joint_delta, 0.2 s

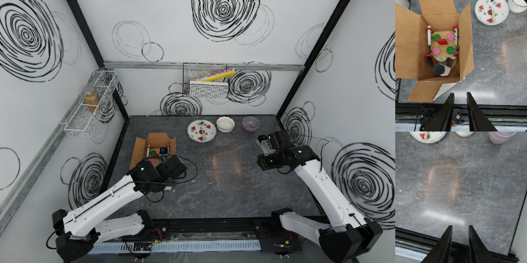R joints 13 63 66 -68 -1 0, 236 -240 210, 41 10 -91, 26 -97 1, 29. L joints -55 58 66 -79 -28 -51, 171 198 224, 54 4 -84, 2 -100 -3, 23. Camera -138 82 884, 64 -3 -77, -2 -100 2

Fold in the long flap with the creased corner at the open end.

R500500500500500500501 L528675580550471508485
